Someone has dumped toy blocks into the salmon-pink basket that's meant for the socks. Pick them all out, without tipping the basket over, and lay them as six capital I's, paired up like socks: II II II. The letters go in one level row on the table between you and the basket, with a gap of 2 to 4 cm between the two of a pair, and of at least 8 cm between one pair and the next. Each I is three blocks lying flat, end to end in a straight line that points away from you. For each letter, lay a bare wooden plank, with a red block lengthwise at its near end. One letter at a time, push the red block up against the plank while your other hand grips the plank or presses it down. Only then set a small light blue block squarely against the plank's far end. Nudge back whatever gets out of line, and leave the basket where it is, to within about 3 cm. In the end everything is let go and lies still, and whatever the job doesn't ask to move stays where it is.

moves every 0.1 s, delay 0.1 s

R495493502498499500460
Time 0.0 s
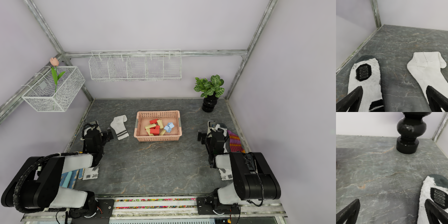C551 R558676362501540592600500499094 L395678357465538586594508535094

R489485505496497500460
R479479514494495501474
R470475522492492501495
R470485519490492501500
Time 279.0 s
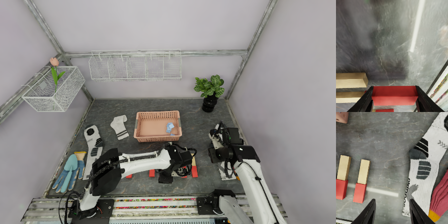C551 R555664318491593536598502519050 L487687293482598497500496400058

L505508499501498497490
L503509499
L502511499
L502510499
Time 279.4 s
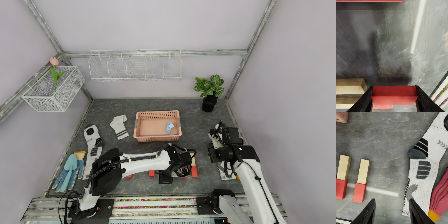C551 R555664318491593536598502519050 L488689293484599497500497400058

L502508499
L501507499
L500506498
L499506498
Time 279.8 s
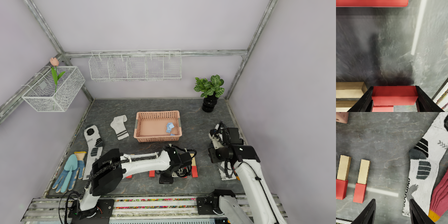C551 R555664318491593536598502519050 L488690294485599498500498400058

L499505498
L499504498
L499504498
L499504498
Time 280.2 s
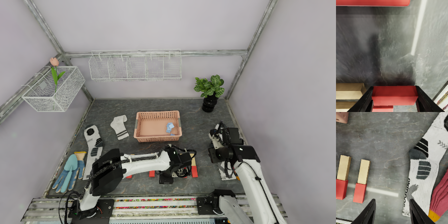C551 R555664318491593536598502519050 L488691294485599498501498400058

L500503498
L500503498
L499503498
L499503499
L499503499
L499503499
L499503499
L499503499
L499503499
L499503499
L499502499499499501514
L500502499499499501514
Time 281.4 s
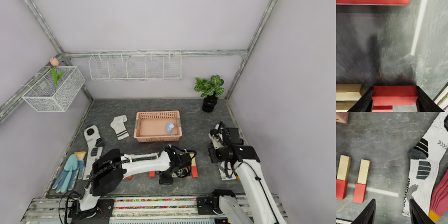C551 R555664318491593536598502519050 L488691293485599498501498400058

L500501499499499501512
hold
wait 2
L501491500
L502483500
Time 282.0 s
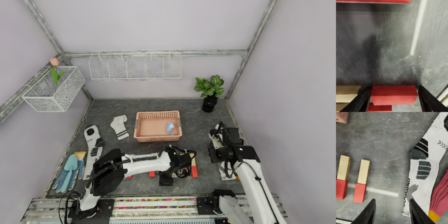C551 R555664318491593536598502519050 L488692293485599497502497400071

L503476501
L503471501
L500470500
L497469499501500500500
